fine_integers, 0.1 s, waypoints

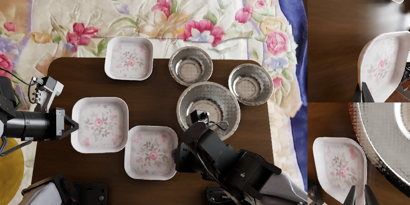R 114 -55 39, 20 46 -87, 0 -88 -47, 15. L 174 214 86, 14 -53 -84, 2 -84 54, 2. Camera 55 4 719, 28 1 -96, 2 -100 -1
11417,-5453,3917,-26418,693,-2607,1526,17431,21428,8566,25677,849,1736,240

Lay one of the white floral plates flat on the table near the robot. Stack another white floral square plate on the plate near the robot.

11347,-5788,4575,-26490,717,-2536,1704,16575,17658,8504,25513,1336,1809,0
